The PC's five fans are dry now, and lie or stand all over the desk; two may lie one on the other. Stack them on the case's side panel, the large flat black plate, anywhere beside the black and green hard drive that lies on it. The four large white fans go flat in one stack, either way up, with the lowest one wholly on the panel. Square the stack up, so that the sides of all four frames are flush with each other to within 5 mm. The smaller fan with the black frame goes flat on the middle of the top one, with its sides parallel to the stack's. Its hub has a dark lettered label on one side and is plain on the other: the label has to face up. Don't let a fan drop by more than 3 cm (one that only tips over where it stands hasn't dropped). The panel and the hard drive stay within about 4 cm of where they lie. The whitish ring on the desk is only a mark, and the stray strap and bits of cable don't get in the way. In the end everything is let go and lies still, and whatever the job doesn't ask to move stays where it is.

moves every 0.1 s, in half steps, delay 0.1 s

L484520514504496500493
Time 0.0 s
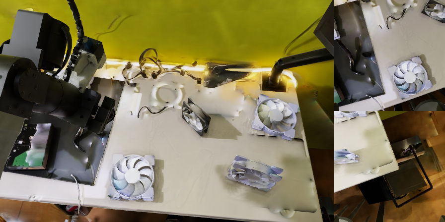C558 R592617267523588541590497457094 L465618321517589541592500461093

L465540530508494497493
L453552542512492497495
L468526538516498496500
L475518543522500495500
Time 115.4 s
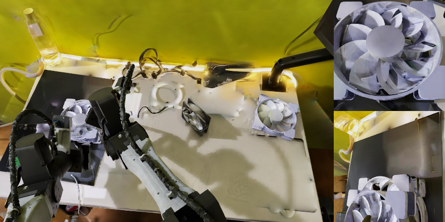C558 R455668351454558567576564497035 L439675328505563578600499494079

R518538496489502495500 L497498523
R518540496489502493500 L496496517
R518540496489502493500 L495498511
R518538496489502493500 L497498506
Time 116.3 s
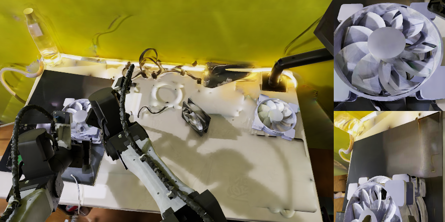C558 R455668351454558567577564497035 L438675331504562578600500495079

R518538496489502495500 L498502502
R520538496489504495500 L498502502
R520538496489504495500
R520538496489504495500
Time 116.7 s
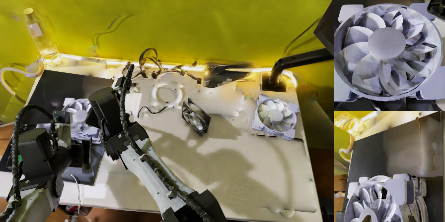C558 R455668351454558567576564497035 L438675331504562578600500495079

R520538496489504495500 L498502502
R520538496489504495500
R518534496491504495500
R516528498491502495500
R510520497494502497500
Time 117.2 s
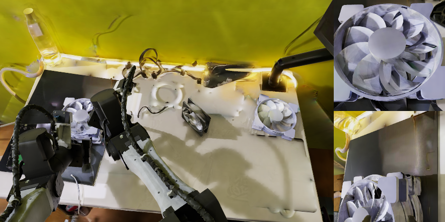C558 R456671351455560566577564496035 L438675331504562578600500495079

R506514497
R504510498
R504510498
R504510498
R504510498
R504510498
R504508498
R504508498
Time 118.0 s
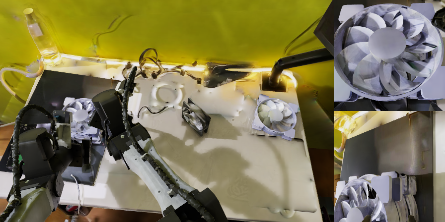C558 R457672350455561565578563494035 L438675331504562578600500495079

R502506498
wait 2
R496502500 L500502500
R490500499 L500502502
R484498502 L500502504
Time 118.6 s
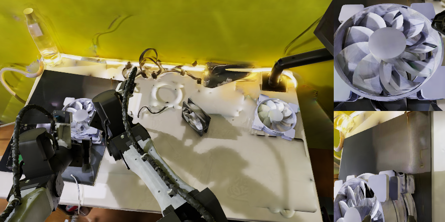C558 R457673350456562565578562493035 L438675331504562578600500495079

R478488503 L500500504
R480482504 L500498504
R486482504 L501496508
R486482502 L501496512
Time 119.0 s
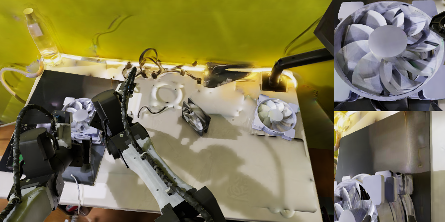C558 R457675351456563564578562492035 L438676332504563578600500495079

R486482502 L501494512
R488482499 L501492510
R488482499 L501490508
R488482499 L503490506
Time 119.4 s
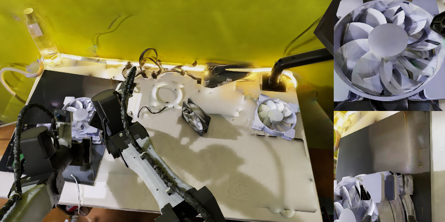C558 R456675351456563564578562492035 L438676332504563577600500495079

R488482499 L501490506
R488482499 L501492506
R488482499 L501490506
R488482499 L501490506
R490484501 L503492506
R497490504 L503492506
R502496504 L503492506
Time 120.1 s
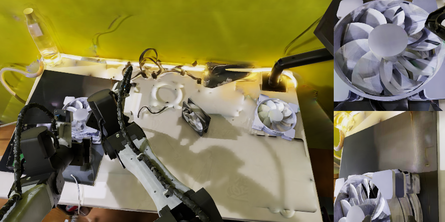C558 R454673351456562565578562493035 L438676332504563578600500495079

R504500503 L501492506
R504502503 L501492506
R504502503 L501492506
R504502503 L500494504
R504500503 L502494504
R504500503 L502496504
R504500503 L502496502
R504500503 L500496502
R504500503 L500496502
R504500503 L502496502
R504500503 L502496502
L500496502
L500496502
L502496502
L502496502
R498500500 L500496504
L500496504
L501496506
L502498504
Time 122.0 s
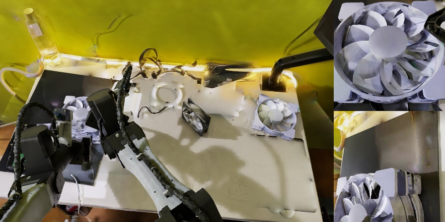C558 R454672351456562565578562493035 L438675333504562578600500495079

L502498504
L502498502
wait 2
R498500496 L498484484504500500500
R493500493 L494468465
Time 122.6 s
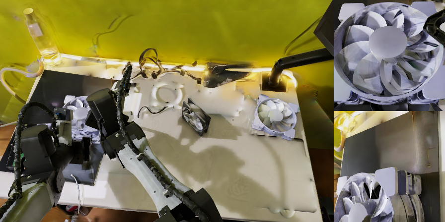C558 R454672351456562565578562493035 L438675333504562578600500495079

R491500495 L492456449506500499500
R489500495 L495466440502502498500
R485500496 L503492439495506495500
R487500494 L510516452487508494500
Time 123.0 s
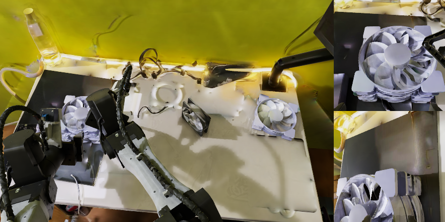C558 R454672351457562566578562493035 L435664329500554584600502499079

R489502493 L513520458487508494500
R491504493 L513516462489508495500
R489502493 L508506463494506497500
R489502493 L506502467496506499500
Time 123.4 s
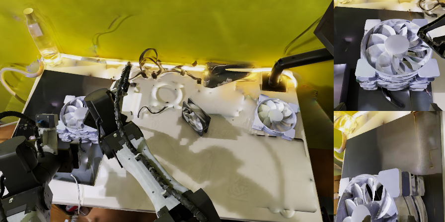C558 R453672351457562566578562493035 L435663325502555583600500498079

R489502493 L508506471494506497500
R489502493 L509506475494508497500
R487502492 L509502475496506497500
R487504492 L507496477498506498500
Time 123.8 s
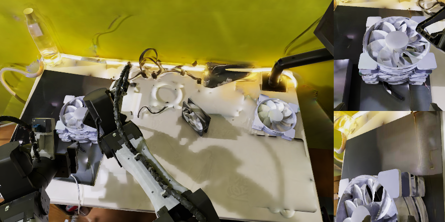C558 R453672352457562566578562492035 L434662322502556583600500498079

R487504492 L510496483498506498500
R489504491 L509500489498506498500
R489504491 L509504491498506498500
R489504491 L509506491498506498500
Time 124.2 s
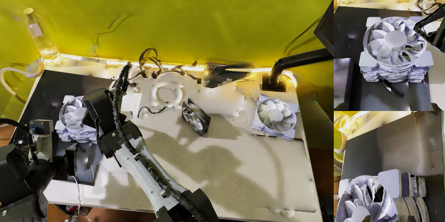C558 R453672352457562566578562492035 L434661320502555584600500497079

R491504491 L507506493498506498500
R491504491 L507506493496504499500
R491504491 L507506493
R491504491 L507504493
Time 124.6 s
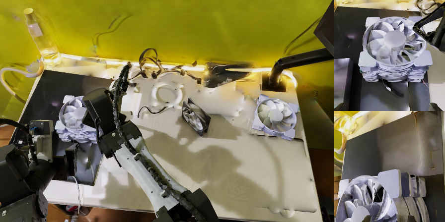C558 R453672352457562566578562492035 L434661320503555584600500497079

R491504491 L505504493
R491502491 L505504493
R491504491 L505504493
R491502491 L505504493
R493504493 L503504494
R495502495 L503504494
R495502495 L503504494
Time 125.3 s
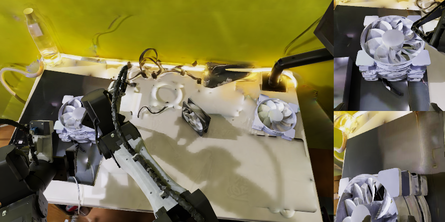C558 R452672351457562566578562493035 L434661320503555583600499497079

R495502495 L505502495
R495502495 L505502495
R495502495 L505502495
R495502495 L503502496
R498502496 L503502496
